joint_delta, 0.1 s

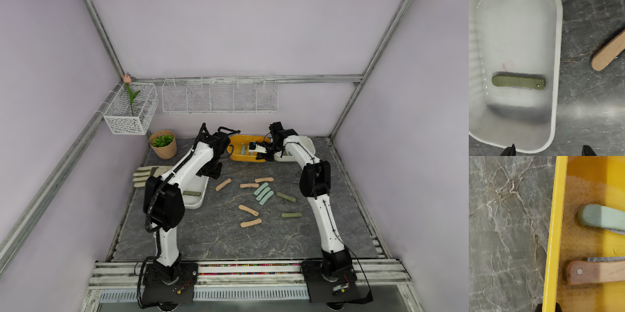R joints 15 150 141 -63 -29 -72, 530 -74 70, 15 55 -82, 99 -3 16, 6. L joints -27 109 103 -81 -16 -19, 348 182 169, 15 23 -96, -12 -96 -25, 45. Camera -124 70 875, 64 -1 -77, -2 -100 1

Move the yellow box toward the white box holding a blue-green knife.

R498489502503474490494 L498482514498513508501
